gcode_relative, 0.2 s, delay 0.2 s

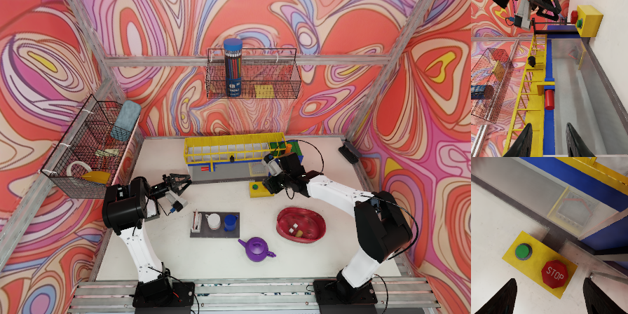R 397 -85 114, 53 38 -76, 60 -80 2, 64. L 386 255 136, 43 -90 0, 0 0 -100, 36. Camera -118 65 891, 64 -1 -77, -1 -100 0

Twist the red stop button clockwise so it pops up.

T1 G91 G1 X0.6 Y-1.1 Z-0.1 A0.1 B0.0 C0.2 S63.5
T2 G91 G1 X-0.3 Y0.1 Z0.9 A0.1 B-0.2 C0.0 S37.0
